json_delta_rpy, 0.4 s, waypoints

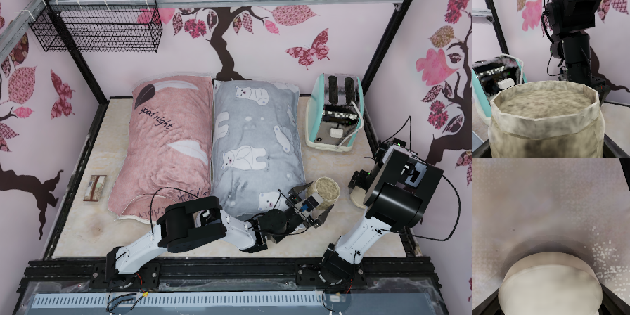R 240 -464 17, -1 1 -100, -56 -83 0, 81. L 190 -280 129, 58 -81 12, -78 -59 -19, 82. Camera -175 -39 869, 57 1 -82, -1 -100 -2

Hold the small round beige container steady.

{"right": {"grip": 0.49}, "left": {"position": {"x": 0.1, "y": -0.1, "z": 1.8}, "rotation": {"roll": -0.1, "pitch": -0.2, "yaw": 0.0}, "grip": 0.44}}
